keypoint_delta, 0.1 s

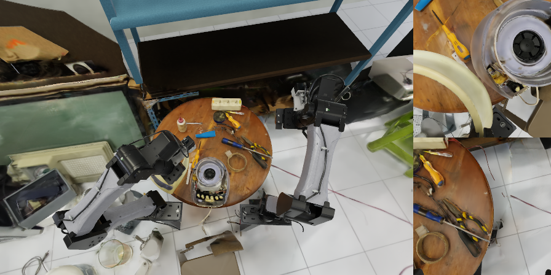R 291 646 405, 0 88 47, 100 1 -2, 92. L -101 695 248, 32 91 27, 68 -3 -73, 4. Camera 958, -1 89 46, 100 1 0

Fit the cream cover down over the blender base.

L542471465513483532513488517
